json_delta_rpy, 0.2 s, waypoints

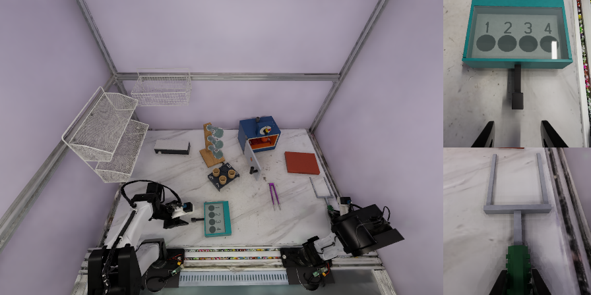R 180 -484 14, 74 1 -67, 1 -100 0, 23. L 144 204 63, 5 -64 -76, -100 -7 0, 42. Camera -120 54 882, 63 -1 -78, -1 -100 1

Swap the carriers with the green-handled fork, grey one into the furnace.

{"right": {"position": {"x": 0.0, "y": 1.9, "z": 4.0}, "rotation": {"roll": 1.0, "pitch": 0.0, "yaw": 0.0}, "grip": 0.09}, "left": {"position": {"x": -0.2, "y": 0.3, "z": -0.2}, "rotation": {"roll": 0.1, "pitch": 0.0, "yaw": -0.1}}}
